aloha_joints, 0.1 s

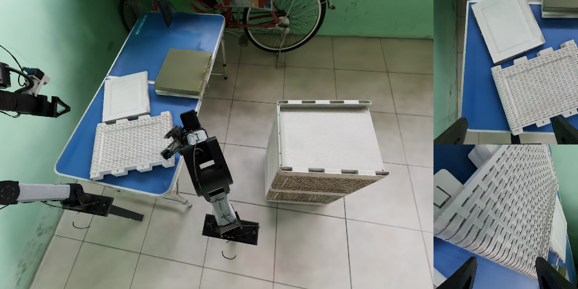R joints 30 107 58 -6 -42 -108, 304 -1 59, 3 80 -60, 45 53 72, 68. L joints 12 76 98 -84 7 10, 274 348 306, 48 -2 -88, 0 -100 2, 92. Camera -53 -341 864, 42 15 -90, 17 -98 -9
[0.206, 1.335, 1.716, -1.464, 0.119, 0.178, 1.00, 0.529, 1.868, 1.012, -0.097, -0.740, -1.893, 0.74]

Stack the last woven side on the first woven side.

[0.206, 1.335, 1.716, -1.464, 0.119, 0.178, 1.00, 0.474, 1.816, 1.046, -0.249, -0.698, -1.974, 0.75]
